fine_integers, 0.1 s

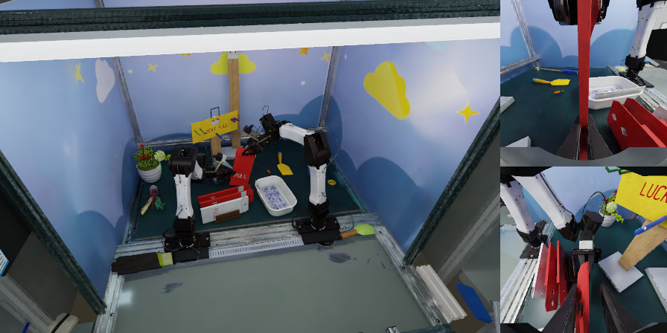R 327 -1 247, -3 88 -48, 100 0 -6, 34. L 319 56 127, -4 -100 -7, -100 4 3, 9. Camera -795 143 1051, 77 -12 -62, -15 -99 0
32694,-78,24664,-15836,-15169,-8746,3415,31939,5606,12682,12426,-12607,11258,852

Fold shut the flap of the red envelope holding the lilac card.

33251,-273,25251,-15834,-15342,-9124,3444,31775,5615,12867,12323,-12669,11263,0
